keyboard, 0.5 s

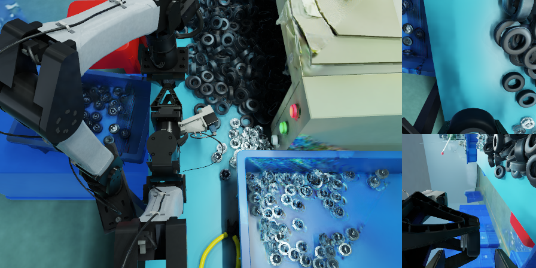R -76 632 367, -2 2 100, -1 100 -2, 47. L -76 629 398, 1 100 -1, 100 -1 2, 37. Camera 744, 0 92 38, 100 0 0

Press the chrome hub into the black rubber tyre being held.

R> a1 r1 w18 L> x11
